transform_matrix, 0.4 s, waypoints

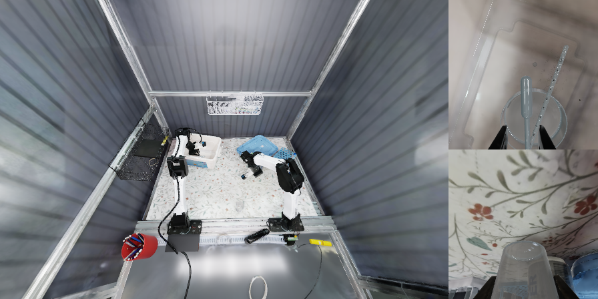R 345 -190 47, 15 -38 -91, 91 40 -2, 50. L 513 272 82, 8 -39 -92, -99 -14 -3, 27. Camera -121 68 902, 63 -1 -77, -2 -100 0
right matrix: -0.377 0.915 0.146 0.345 0.831 0.404 -0.383 -0.190 -0.410 -0.023 -0.912 0.047; gripper: 0.050
left matrix: 0.119 -0.990 0.080 0.513 -0.912 -0.140 -0.386 0.272 0.393 -0.027 -0.919 0.082; gripper: 0.027

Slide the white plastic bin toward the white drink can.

right matrix: -0.273 0.884 0.380 0.336 0.860 0.401 -0.315 -0.183 -0.431 0.241 -0.870 0.187; gripper: 0.045
left matrix: -0.048 -0.975 0.215 0.478 -0.982 0.006 -0.190 0.279 0.184 -0.220 -0.958 0.199; gripper: 0.038
